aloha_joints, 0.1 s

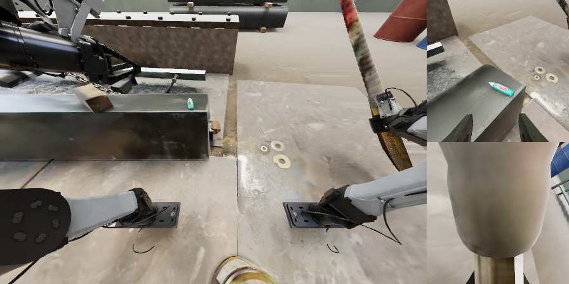R joints -49 95 52 20 -8 -53, 338 -648 258, 71 -59 -40, -19 -69 69, 26. L joints 25 71 91 -74 59 48, 278 271 480, 64 -65 -42, -71 -71 2, 49. Camera -47 69 602, 60 0 -80, 0 -100 0
[0.437, 1.246, 1.596, -1.293, 1.028, 0.846, 0.53, -0.849, 1.667, 0.900, 0.356, -0.143, -0.923, 0.28]

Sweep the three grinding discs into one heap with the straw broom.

[0.437, 1.246, 1.596, -1.293, 1.028, 0.846, 0.52, -0.882, 1.734, 0.899, 0.406, -0.123, -1.112, 0.00]
